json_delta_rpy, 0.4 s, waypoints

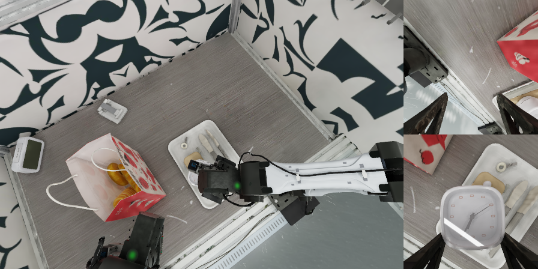R 188 -68 88, 32 21 -92, 56 -83 1, 88. L 119 183 138, 1 4 -100, 83 -56 -1, 83. Camera 149 -10 747, 27 -17 -95, -55 -83 -1

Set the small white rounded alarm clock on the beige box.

{"right": {"position": {"x": 1.4, "y": -1.5, "z": 5.4}, "rotation": {"roll": 0.8, "pitch": -1.1, "yaw": -0.5}, "grip": 0.74}, "left": {"position": {"x": 0.0, "y": -0.7, "z": -0.3}, "rotation": {"roll": 0.1, "pitch": 0.0, "yaw": -0.1}}}
